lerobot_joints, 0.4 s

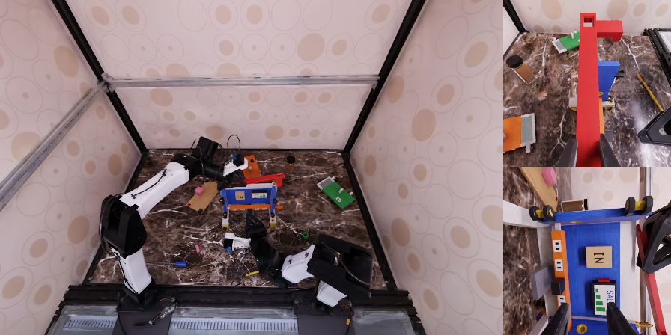R joints 66 90 17 64 46 -79, 248 -47 141, 94 32 -11, 13 -5 99, 34. L joints -29 108 96 -41 46 44, 355 -22 232, 3 -84 -55, -100 -4 0, 20. Camera -121 -72 885, 64 2 -77, 2 -100 -1
{"right_j1.pos": 66.0, "right_j2.pos": 89.5, "right_j3.pos": 17.0, "right_j4.pos": 64.2, "right_j5.pos": 46.1, "right_j6.pos": -78.8, "right_grip.pos": 37, "left_j1.pos": -28.9, "left_j2.pos": 107.8, "left_j3.pos": 96.0, "left_j4.pos": -40.9, "left_j5.pos": 46.4, "left_j6.pos": 43.7, "left_grip.pos": 21}

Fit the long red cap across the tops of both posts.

{"right_j1.pos": 63.8, "right_j2.pos": 100.3, "right_j3.pos": 21.9, "right_j4.pos": 78.6, "right_j5.pos": 45.9, "right_j6.pos": -89.0, "right_grip.pos": 37, "left_j1.pos": -28.9, "left_j2.pos": 107.8, "left_j3.pos": 96.0, "left_j4.pos": -40.9, "left_j5.pos": 46.4, "left_j6.pos": 43.7, "left_grip.pos": 0}
